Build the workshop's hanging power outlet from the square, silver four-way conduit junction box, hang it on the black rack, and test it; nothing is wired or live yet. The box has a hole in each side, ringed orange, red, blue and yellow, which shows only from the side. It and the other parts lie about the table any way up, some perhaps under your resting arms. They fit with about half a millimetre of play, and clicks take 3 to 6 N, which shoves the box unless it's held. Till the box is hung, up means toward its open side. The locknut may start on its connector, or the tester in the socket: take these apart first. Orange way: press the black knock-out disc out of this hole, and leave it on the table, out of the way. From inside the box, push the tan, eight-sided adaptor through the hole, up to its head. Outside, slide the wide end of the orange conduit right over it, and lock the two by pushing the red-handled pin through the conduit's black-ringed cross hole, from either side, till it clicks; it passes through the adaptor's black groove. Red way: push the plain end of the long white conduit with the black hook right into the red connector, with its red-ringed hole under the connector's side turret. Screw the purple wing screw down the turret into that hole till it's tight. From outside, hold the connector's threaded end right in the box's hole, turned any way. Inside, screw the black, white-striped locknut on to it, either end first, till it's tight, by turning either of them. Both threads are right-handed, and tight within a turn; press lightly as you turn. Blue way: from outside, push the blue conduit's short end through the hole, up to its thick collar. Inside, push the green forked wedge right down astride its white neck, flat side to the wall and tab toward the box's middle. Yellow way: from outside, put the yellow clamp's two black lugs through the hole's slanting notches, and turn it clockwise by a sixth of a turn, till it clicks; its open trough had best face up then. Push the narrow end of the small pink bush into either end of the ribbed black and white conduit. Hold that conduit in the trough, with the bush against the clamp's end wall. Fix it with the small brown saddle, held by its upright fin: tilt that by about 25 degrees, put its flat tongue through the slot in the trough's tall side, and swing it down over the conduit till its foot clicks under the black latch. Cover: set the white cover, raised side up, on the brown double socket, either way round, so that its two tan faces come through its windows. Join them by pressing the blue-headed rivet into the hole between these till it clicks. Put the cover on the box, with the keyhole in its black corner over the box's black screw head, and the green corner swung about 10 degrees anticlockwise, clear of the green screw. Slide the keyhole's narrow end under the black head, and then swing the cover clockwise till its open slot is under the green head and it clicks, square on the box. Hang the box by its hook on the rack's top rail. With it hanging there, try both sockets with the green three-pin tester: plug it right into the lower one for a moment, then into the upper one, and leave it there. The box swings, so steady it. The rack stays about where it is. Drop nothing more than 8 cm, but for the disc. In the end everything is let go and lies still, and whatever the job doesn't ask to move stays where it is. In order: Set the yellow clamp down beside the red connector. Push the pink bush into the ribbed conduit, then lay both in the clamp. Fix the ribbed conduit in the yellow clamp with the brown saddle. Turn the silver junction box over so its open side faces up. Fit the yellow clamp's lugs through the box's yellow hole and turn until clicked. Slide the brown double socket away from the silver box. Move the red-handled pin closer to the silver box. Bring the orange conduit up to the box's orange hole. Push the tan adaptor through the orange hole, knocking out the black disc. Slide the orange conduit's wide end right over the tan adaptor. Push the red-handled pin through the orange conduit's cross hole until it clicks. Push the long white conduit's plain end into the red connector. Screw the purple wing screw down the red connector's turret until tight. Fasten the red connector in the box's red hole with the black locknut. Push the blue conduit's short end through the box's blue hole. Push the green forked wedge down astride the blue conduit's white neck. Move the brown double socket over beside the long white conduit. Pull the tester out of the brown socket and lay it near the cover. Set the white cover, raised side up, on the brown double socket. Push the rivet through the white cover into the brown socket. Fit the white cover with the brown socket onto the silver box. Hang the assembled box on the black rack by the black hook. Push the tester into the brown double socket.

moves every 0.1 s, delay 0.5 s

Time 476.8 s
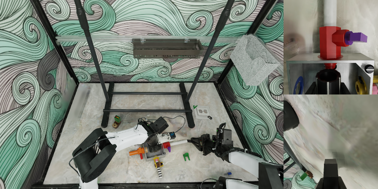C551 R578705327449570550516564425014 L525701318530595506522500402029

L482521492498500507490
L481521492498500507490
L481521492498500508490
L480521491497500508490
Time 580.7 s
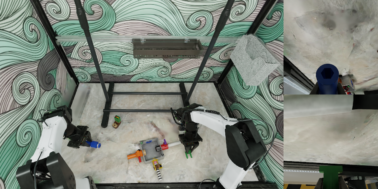C551 R566694307507588454599501517017 L438680314532595497522495597020

R481487512516501504490 L524502519496517501490
R481488513517501504490 L527506519496517501490
R481490514517501503490 L529509517496517501490
R480490514518501503490 L530510516496517501490
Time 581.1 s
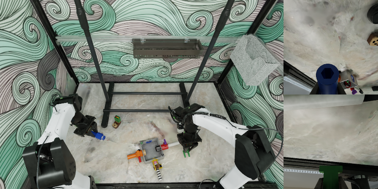C551 R561688306505593464598502519017 L444677325530595492539496592020

R480491515518501504490 L532513515497518501490
R480492515519502504490 L533515513497517501490
R480493516519502504490 L534517512497517502490
R480495515519502504490 L536520511497517502490
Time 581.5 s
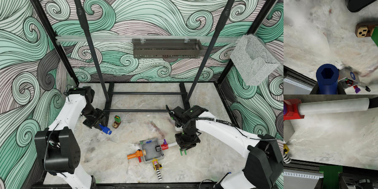C551 R556683307502598478598503520017 L452677334527595487554496584020

R480496516519502504490 L536522510498517502490
R480496516519502505490 L536523509498516502490
R479497517520502505490 L536525508499515501490
R477496518520502505490 L536527507499515501490
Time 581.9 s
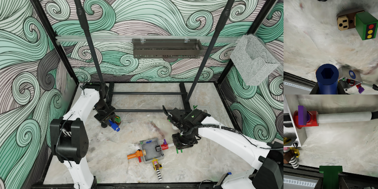C551 R551680308499600494597503522017 L464679340524595482568496573020

R477496519520502505490 L536528506500515501490
R476497519521503506490 L537529504500515501490
R476497519521503507490 L537530503500515501490
R476496519522503507490 L536531501500514501490
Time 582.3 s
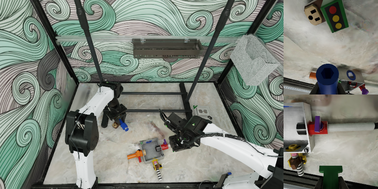C551 R546679308495600509597502524017 L476685344520595478579498561020

R473496521523503508490 L535533499500514501490
R471497521525502508490 L534535497500513501490
R474496521522503508490 L527530498500511501490
R471496521524503509490 L523528497500510501490
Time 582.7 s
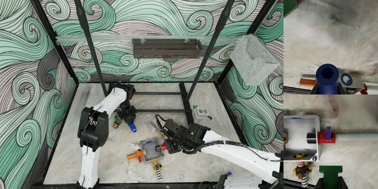C551 R541679309492597524597501526017 L489692346516595475587498549020

R468497523526503510490 L521527496500509501490
R465502521529502511490 L516521489500507501490
R464504522530503511490 L513517482500505501490
R462507523530503511490 L506513483499503502490
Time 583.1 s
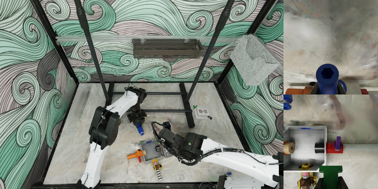C551 R535681310489591539596500528017 L501700345513595473593498538020

R461506523530504512490 L501508489
R469499521524504511490 L501501497
R474498519521503511490 L500500499
R477497518519503511490 L499499498
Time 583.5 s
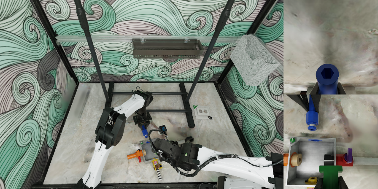C551 R528683311483581557595499530017 L508705344511596474595497531020

R479502514517502509490 L499499498
R482504512515502507490 L499499497
R485498510512502506490 L499499497
R489497510509502506490 L499499498
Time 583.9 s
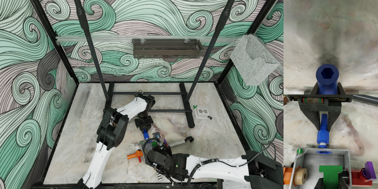C551 R521690314479567572595497530017 L509708341510596472596499529020

R491498508507502505490 L500498499
R494504507506502503490 L500498500
R495507506505502502490
R496508506504502502490
